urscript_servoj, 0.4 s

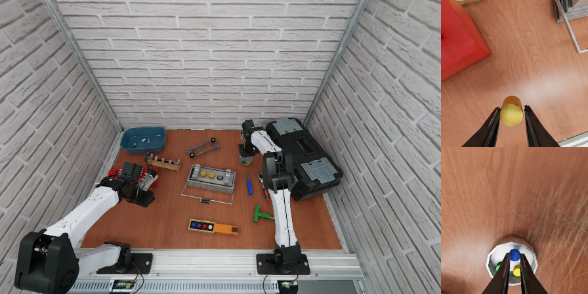R joints 11 140 119 -55 1 0, 522 -206 29, 23 3 -97, 18 -98 1, 15. L joints -9 69 42 -46 5 13, 239 253 88, 28 -13 -95, -42 -91 0, 30. Camera -123 -59 886, 64 0 -77, 0 -100 1
servoj([0.1898, 2.4402, 2.0747, -0.9579, 0.0135, -0.0041]) # right
rq_move(210) # right
servoj([-0.1591, 1.1994, 0.7379, -0.8053, 0.0846, 0.2355]) # left
rq_move(168) # left

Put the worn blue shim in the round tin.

servoj([0.1906, 2.4440, 2.0688, -0.9631, 0.0104, -0.0044]) # right
rq_move(221) # right
rq_move(201) # left
